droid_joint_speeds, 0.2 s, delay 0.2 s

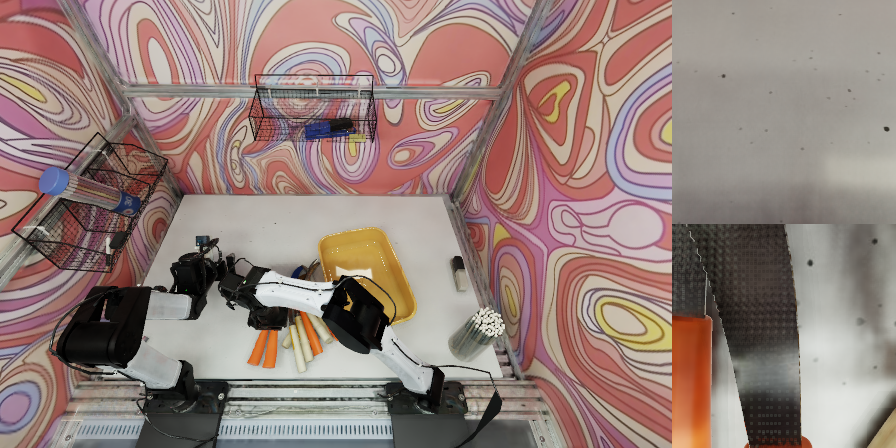R joints 66 132 110 -70 0 69, 173 100 53, 0 -3 -100, -3 -100 3, 21. L joints -1 89 22 41 -3 -1, 383 307 85, 89 4 -45, 4 -100 0, 93. Camera -139 -72 883, 64 0 -77, 0 -100 0

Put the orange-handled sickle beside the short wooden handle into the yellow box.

[0.00, 0.02, 0.01, 0.00, 0.00, 0.00, 1.00, 0.00, 0.00, 0.00, 0.00, 0.00, 0.00, 0.00]
